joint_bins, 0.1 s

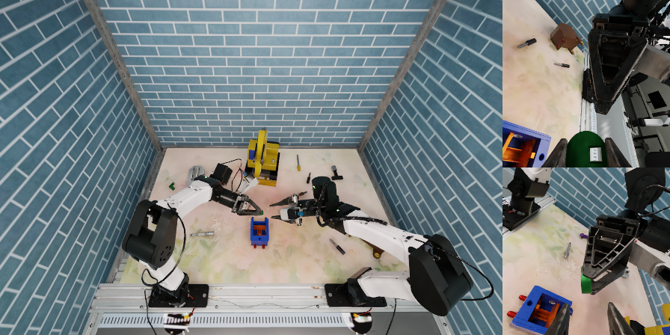R joints 29 74 39 6 -55 -62, 225 -23 211, 4 96 -28, 80 14 58, 37. L joints -23 96 63 -39 73 16, 235 32 195, -29 -92 -27, -61 -4 79, 35. Camera -130 62 874, 64 -1 -77, 0 -100 1

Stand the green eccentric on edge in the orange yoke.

128 129 127 131 128 129 104 128 128 128 128 128 128 67
